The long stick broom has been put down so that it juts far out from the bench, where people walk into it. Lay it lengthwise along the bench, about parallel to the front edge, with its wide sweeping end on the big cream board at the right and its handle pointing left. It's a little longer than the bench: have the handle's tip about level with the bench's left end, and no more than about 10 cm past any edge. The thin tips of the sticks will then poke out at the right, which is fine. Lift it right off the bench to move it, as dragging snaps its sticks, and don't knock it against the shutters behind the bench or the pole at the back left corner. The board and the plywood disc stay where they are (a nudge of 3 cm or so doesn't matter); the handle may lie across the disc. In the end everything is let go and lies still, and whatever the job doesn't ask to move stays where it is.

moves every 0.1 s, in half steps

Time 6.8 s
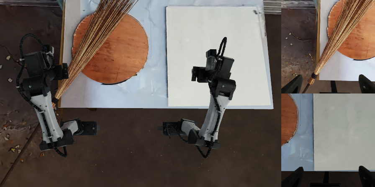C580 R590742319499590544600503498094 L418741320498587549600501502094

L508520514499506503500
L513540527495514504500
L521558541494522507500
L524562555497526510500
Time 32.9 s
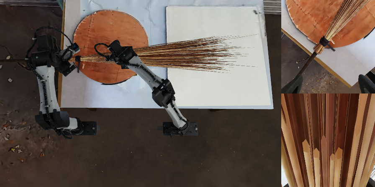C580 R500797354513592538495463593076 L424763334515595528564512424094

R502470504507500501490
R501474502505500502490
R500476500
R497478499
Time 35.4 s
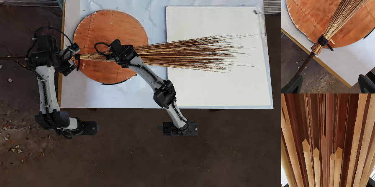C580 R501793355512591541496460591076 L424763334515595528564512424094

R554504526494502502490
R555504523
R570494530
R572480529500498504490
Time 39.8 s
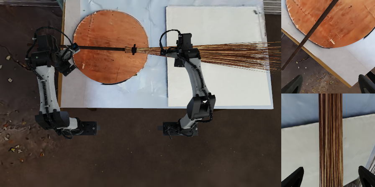C580 R573782355512592536506463593094 L424763335515595528564512424094

R521508504502492499500
R523512504502492499500
R524510505502494499500
R519506505502494499500
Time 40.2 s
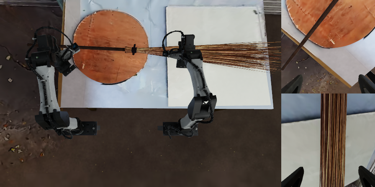C580 R576784354512593536505463593094 L424763335515595528564512424094

R517502506504494498500
R517504506504494498500
R519506503
R513502505
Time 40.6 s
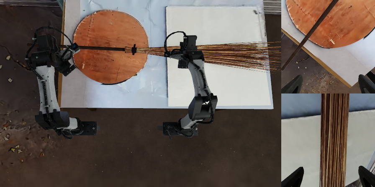C580 R579785354512592536505463593094 L424763335515595528564512424094

R507498506
R503496507
R502496506
R504498505
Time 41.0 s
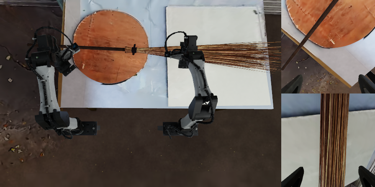C580 R579785354512592537504462593094 L424763335515595528564512424094

R504498505
R503498503
hold
hold
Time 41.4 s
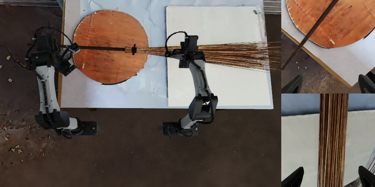C580 R579785355511592538502462592094 L424763335515595528564512424094

hold
R503526514503502501500
R509552527
R509554527503502501500
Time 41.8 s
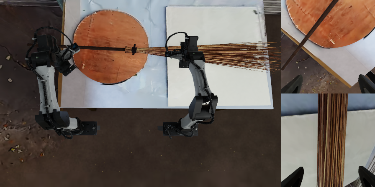C580 R580787356511591540503460591094 L424763335515595528564512424094

R507570534
R505592539
R503588529
R504588526494500500500
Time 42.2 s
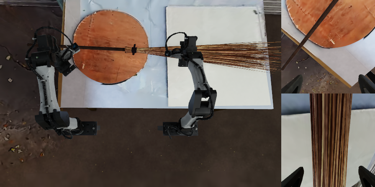C580 R581795360511591541503459591094 L424763335515595528564512424094

R505578528
R504576531
R504578524
R502566514494500500500
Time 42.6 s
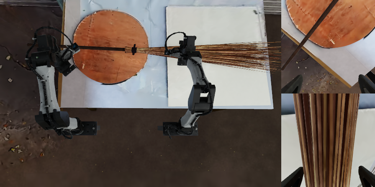C580 R582801364511590542503457590094 L424763335515595528564512424094

R501554508494500500500
R502546504494500500500
R501544502492500501500
R501546497489500500500
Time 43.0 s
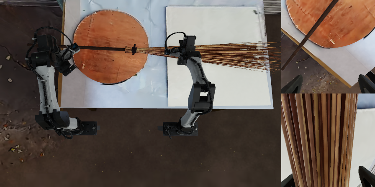C580 R582802366511589544503456590094 L424763335515595528564512424094

R500546496489500500500
R500544496489502500500
R500542496489502500500
R500536496491502499460
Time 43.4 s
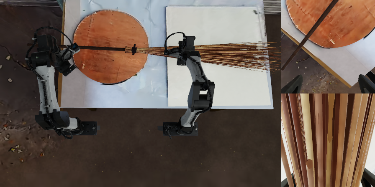C580 R582806366511590541503458591084 L424763335515595528564512424094

R501518497496502500460
R500506496497502499460
R501508491496502500460
R501508491496502500460
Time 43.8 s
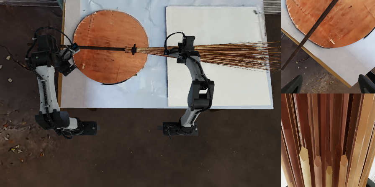C580 R582807366510590542503458591071 L424763335515595528564512424094

R501508491496502500460
R501508493
R501506493
R501490493
R501474493
R500452496
R502432495
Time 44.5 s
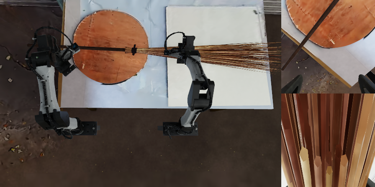C580 R582806364510592538503462592071 L424763335515595528564512424094

R501406502
R501380513508500499490
R502382527517498500490
R502394538523498499490
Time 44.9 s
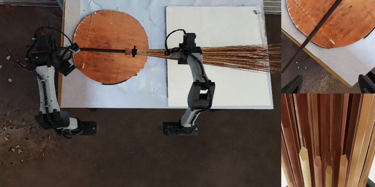C580 R582802361510595529504470595071 L424763335515595528564512424094

R502412536525498498490
R501418534525498498490
R501418539528498499490
R500416543530498499490
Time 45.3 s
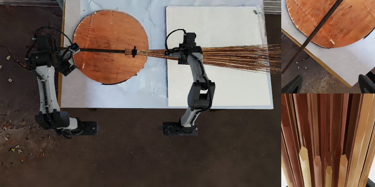C580 R582801360510595528504471596071 L424763335515595528564512424094

R501420540528498499490
R501428534525498498490
R501442523521498498490
R500462517514498498490
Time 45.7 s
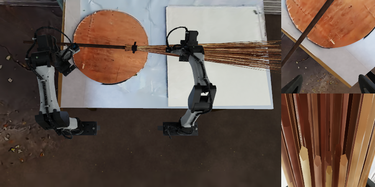C580 R582793363510593536504463593071 L424763335515595528564512424094

R501484513508500499490
R500498511
R500504506
R500506506
